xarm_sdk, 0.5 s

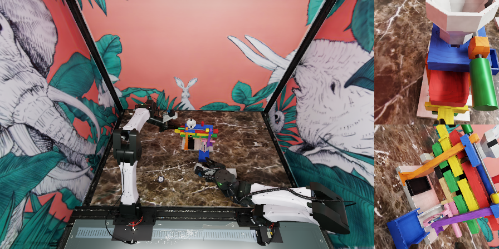R 220 -49 160, 86 41 -31, 48 -42 77, 30. L 442 121 165, 2 -86 -51, -100 -3 0, 0. Camera -129 56 874, 64 -1 -77, 1 -100 1
right.set_servo_cartesian([219.7, -48.6, 160.1, 111.8, -33.6, 103.1])
right.set_gripper_position(261)
left.set_servo_cartesian([441.6, 120.9, 164.7, -179.9, -59.3, -88.6])
left.set_gripper_position(0)

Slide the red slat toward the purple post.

right.set_servo_cartesian([212.1, -52.2, 142.2, 107.7, -28.4, 104.6])
right.set_gripper_position(252)
left.set_servo_cartesian([441.7, 120.9, 164.8, -179.8, -59.3, -88.6])
